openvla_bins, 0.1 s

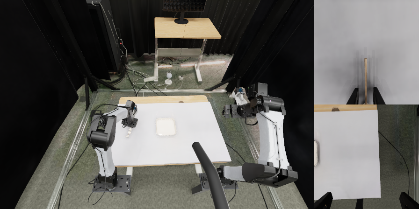R 410 48 724, -1 20 98, 100 1 1, 95. L -188 159 996, 2 49 87, 96 23 -16, 21. Camera 924, 2 -62 -79

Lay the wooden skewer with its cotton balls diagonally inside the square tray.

128 128 128 128 128 128 255 128 128 128 128 128 128 51
